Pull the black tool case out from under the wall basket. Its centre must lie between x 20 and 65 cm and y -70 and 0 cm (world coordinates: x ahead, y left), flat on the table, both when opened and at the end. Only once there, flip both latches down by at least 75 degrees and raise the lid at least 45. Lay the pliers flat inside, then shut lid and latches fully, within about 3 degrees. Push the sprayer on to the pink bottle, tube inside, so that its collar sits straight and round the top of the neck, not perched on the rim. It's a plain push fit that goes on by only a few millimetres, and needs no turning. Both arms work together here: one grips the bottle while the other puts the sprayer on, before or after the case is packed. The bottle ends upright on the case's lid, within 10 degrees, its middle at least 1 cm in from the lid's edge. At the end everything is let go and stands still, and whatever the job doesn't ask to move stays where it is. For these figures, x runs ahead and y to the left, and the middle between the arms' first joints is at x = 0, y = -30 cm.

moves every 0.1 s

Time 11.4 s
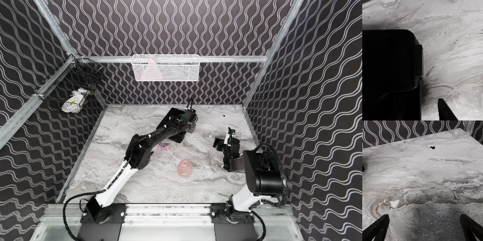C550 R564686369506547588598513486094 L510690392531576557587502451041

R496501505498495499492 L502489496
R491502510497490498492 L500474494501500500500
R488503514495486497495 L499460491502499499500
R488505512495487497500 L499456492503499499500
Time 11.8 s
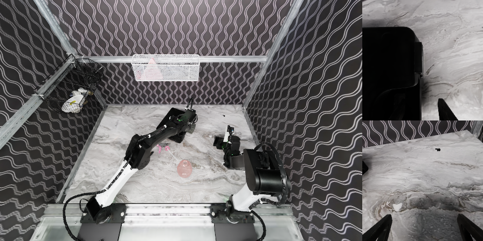C550 R563685372502548588599512492087 L509690391530577556587502451041

R484507512494484496492 L488449493502502499500
R481507513493480495492 L479445496501505499500
R477506517492477494488 L471451504502513498500
R475504518492475494492 L465459515504519497500
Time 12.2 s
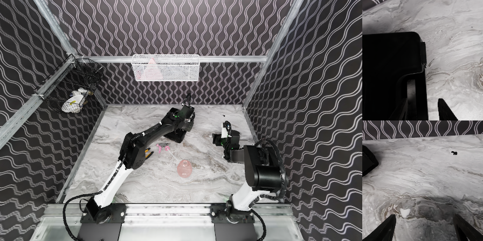C550 R558685378488552585599507510074 L504680389533579553583502445041

R472507516491474494488 L459474517502523498500
R470510513490473494492 L461482515501526498500
R476512505491479496500 L479482506501522498500
R475511504491478496492 L485484505502524498500
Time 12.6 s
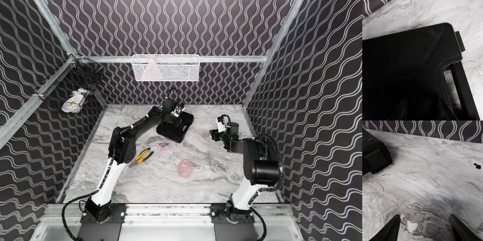C550 R552685384474557578595502530063 L488680397540580544573501432041

R470511505491476495492 L483489506501526498500
R475509505493481496500 L489488504501522498500
R472508505493479496492 L481491508500522498500
R471509504491477496492 L473501506498524500500
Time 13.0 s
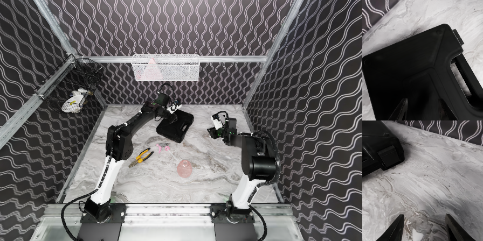C550 R547685387465561571590500545054 L483676402549578539560502420041

R469508510490474495500 L479511500496522500500
R468507511490473495500 L485518495496517500500
R469509506489472495500 L496518489497512499500
R471511503488473495500 L505513490499509498500
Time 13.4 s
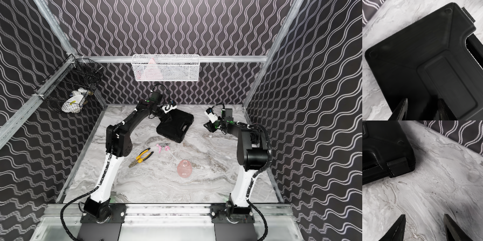C550 R539684397453567558575496566050 L475680405553580530548501412041

R474512499488475495500 L506518488497506500500
R476512495489478496500 L502523485494503502500
R479512492489481497500 L498530482491502504500
R482512490490485498500 L496534480489501506500
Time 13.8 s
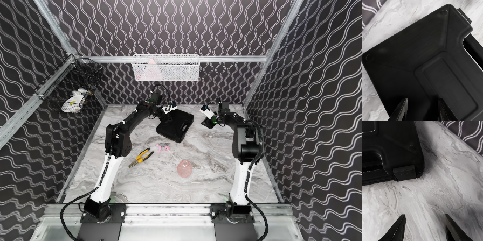C550 R535684400448572545562495578050 L475680405555578530546502411041

R483510491490486499500 L495538477487501507500
R484509491491488499500 L494541475486501508500
R485508492492489500500 L493543473485501508500
R485508490492490500500 L493545472484501509500
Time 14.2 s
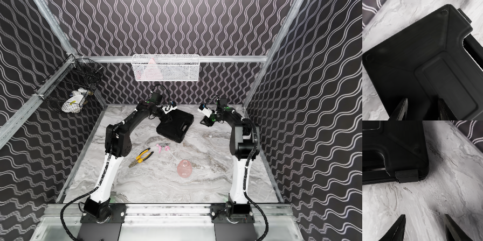C550 R533684402446575538555496584050 L475680405555578530546502411041

R486508491492490500500 L492548470483501509500
R486508492493491500500 L491549469482501510500
R486507492493491501500 L491552467481501510500
R487508490493492501500 L491552467481501510500
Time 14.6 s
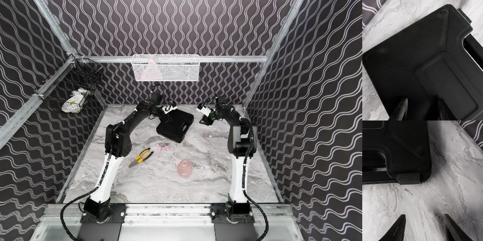C550 R532685403446577534549496587050 L475680405555578530546502411041

R489508490493494502500 L491552467481501510500
R490508488494495502500 L491552467481501510500
R490507489494496502500 L491552467481501510500
R490506490495496502500 L491552467481501510500
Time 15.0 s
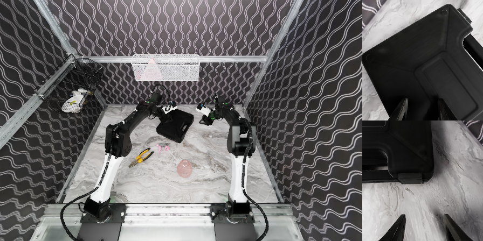C550 R532685402446578532547497588050 L475680405555578530546502411041

R490506491495497503500 L491552467481501510500
R490506491495497503500 L491552467481501510500
R490506491495497503500 L491552467481501510500
R490506491495497503500 L491552467481501510500
R490506491495497503500 L491552467481501510500
R490506492496497503500 L491552467481501510500
R491506492496497502500 L491552467481501510500
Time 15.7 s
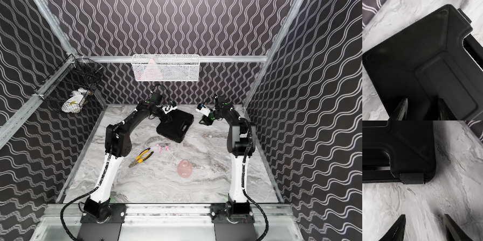C550 R531685402445578531547498588050 L475680405555578530546502411041

R492506493496497502500 L491552467481501510500
R493505493496498502500 L491552467481501510500
R494505494497498502500 L491552467481501510500
R494504495497498502500 L491552467481501510500
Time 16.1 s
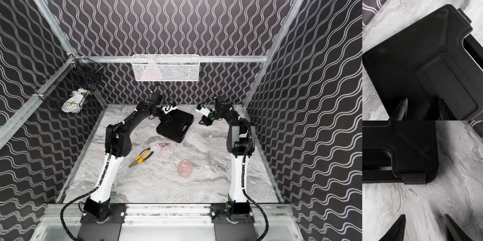C550 R530685401445578529546499589050 L475680405555578530546502411041

R494504495497498502500 L491552467481501510500
R494504495497498501500 L491552467481501510500
R494504495497498501500 L491552467481501510500
R494503495497498501500 L491552467481501510500
R495504495497498501500 L491552467481501510500
R495504495497498501500 L491552467481501510500
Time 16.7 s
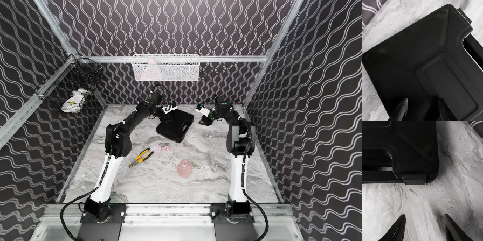C550 R530685401444578529546500589050 L475680405555578530546502411041

R495504495498499501500 L491552467481501510500
R495504495498499501500 L491552467481501510500
R495504495498499501500 L491552467481501510500
R495504495497499501500 L491552467481501510500
R495504494497499501500 L491552467481501510500
R483507494495499502500 L491552467481501510500
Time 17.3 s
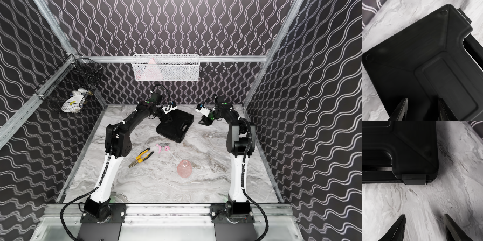C550 R530685401444578529546499589050 L475680405555578530546502411041

R471510494493498503500 L491552467481501510500
R466511497494498502500 L491552467481501510500
R467512500495499500500 L491552467481501510500
R475510503497500500500 L491552467481501510500
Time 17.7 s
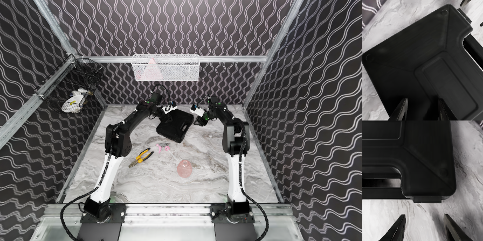C550 R520687401442578525543502590050 L475680405555578530546502411041

R482509508499501499500 L491552467481501510500
R488506507500501500500 L491552467481501510500
R489504505500501501500 L491552467481501510500
R491502502 L491552467481501510500
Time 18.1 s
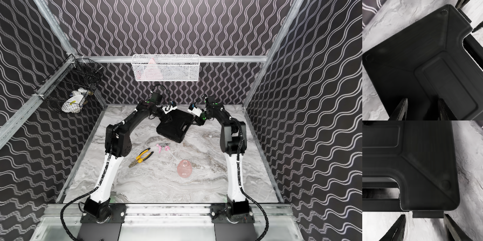C550 R518688403443578526543502590050 L475680405555578530546502411041

R491502502 L491552467481501510500
R491500502501499501474 L491552467481501510500
R491499501502498502474 L491552467481501510500
R491498500502497502485 L491552467481501510500
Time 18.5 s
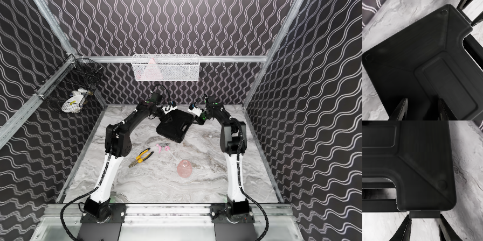C550 R518688403444578527544501590035 L475680405555578530546501411041

R490497498501496503490 L491552467481501510500
R496496496503498510490 L491552467481501510500
R502495493506500517490 L491552467481501510500
R504497492508500522490 L491552467481501510500
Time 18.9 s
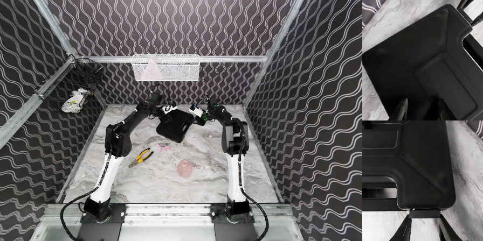C550 R519688403437571530544501590034 L475680405555578529546501411041

R505498492508501523490 L491552467482501510500
R503498493508500523490 L491552468482501510500
R502498492508500523490 L491552468482501510500
R502508491506500523490 L491552468482501510500
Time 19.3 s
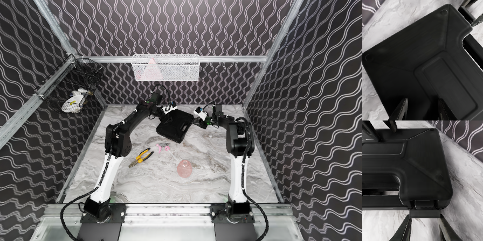C550 R520688402423551538544501590034 L475680405555578529545501411041

R501517489504500523490 L491552468482500510500
R501516490504500524490 L491552468482500510500
R501517490504499525490 L491552469482500510500
R499516491501499518490 L491552469482500510500
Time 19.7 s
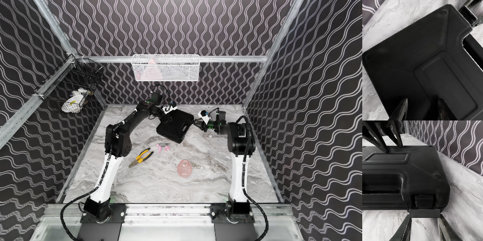C550 R521688402414528543545500590034 L476680405556578529545501411041

R499514491497499511490 L490552469482500510500
R499514492494499506514 L490552469482500510500
R500514492493499504510 L490552469482500510500
R500514492493499503507 L490552469482500510500
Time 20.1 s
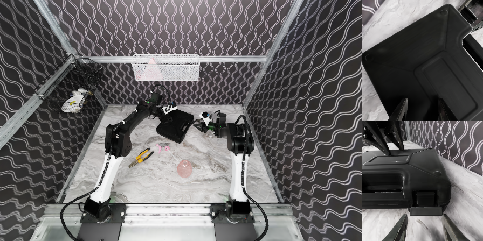C550 R521690401412523542544504590045 L476680405556578529545501411041

R500510493495500502500 L490552469482500511500
R500507494496500501500 L490552469482500510500
R501507495497500501500 L490552469482500510500
R500490500501501493500 L490552469482500510500
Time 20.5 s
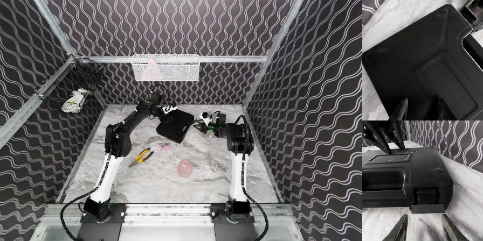C550 R520691401412524542544505590045 L476680405556578529545501411041

R499473504504502485500 L490552469482500510500
R500464504506504478508 L490552469482500511500
R500453506510504473508 L490552469482500510500
R499464498509503471511 L490552469482500510500
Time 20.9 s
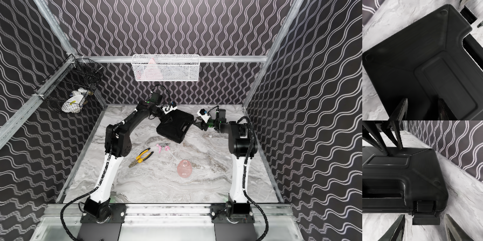C550 R520683402419537545546492589053 L476680405556578529545501411041

R500485490504504469506 L490552469482500510500
R498506480499505469509 L490552469482500510500
R495514475498505468507 L490552469482500510500
R494512474499505470510 L490552469482500510500
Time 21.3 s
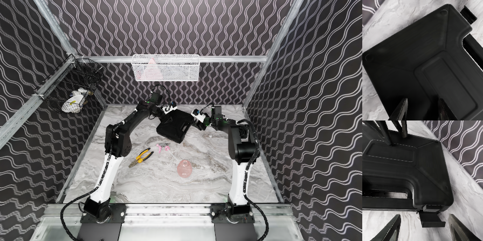C550 R517683397433557548543478587064 L476680405556578529545501411041

R496507477501506471507 L490552469482500510500
R501515487501505478500 L490552469482500510500
R506526495501504485500 L490552469482500511500
R511532497499504491500 L490552469482500510500
